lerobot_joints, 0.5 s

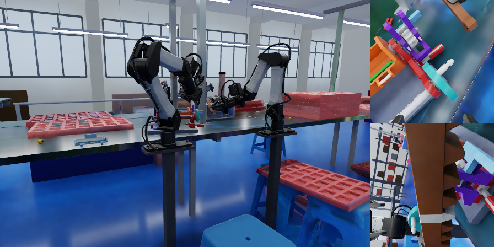R joints 21 89 26 40 -57 51, 259 -61 132, 17 96 -22, 28 -26 -93, 9. L joints -54 50 40 -32 -8 12, 182 95 180, 53 -51 -67, -81 -53 -24, 47. Camera -882 649 288, 89 -42 -18, -43 -90 0
{"right_j1.pos": 20.8, "right_j2.pos": 89.4, "right_j3.pos": 25.6, "right_j4.pos": 40.0, "right_j5.pos": -57.4, "right_j6.pos": 51.2, "right_grip.pos": 9, "left_j1.pos": -54.4, "left_j2.pos": 50.4, "left_j3.pos": 39.9, "left_j4.pos": -32.3, "left_j5.pos": -7.6, "left_j6.pos": 11.6, "left_grip.pos": 50}

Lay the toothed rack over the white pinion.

{"right_j1.pos": 26.9, "right_j2.pos": 92.9, "right_j3.pos": 26.0, "right_j4.pos": 52.8, "right_j5.pos": -58.0, "right_j6.pos": 49.7, "right_grip.pos": 0, "left_j1.pos": -54.4, "left_j2.pos": 50.4, "left_j3.pos": 39.9, "left_j4.pos": -32.3, "left_j5.pos": -7.6, "left_j6.pos": 11.6, "left_grip.pos": 51}
